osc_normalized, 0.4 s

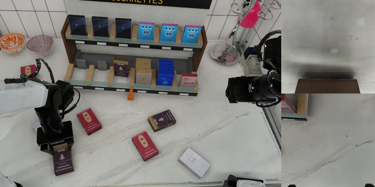R 263 -334 221, 50 -2 -86, -2 -100 1, 68. L 183 212 27, -26 -5 -96, 26 -96 -3, 49. Camera -120 3 742, 59 -7 -80, -5 -100 5

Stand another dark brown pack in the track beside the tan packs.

[0.000, 0.000, 0.000, 0.000, 0.000, 0.000, -0.48, 0.385, -0.210, 0.351, 0.119, -0.649, -0.071, 0.15]
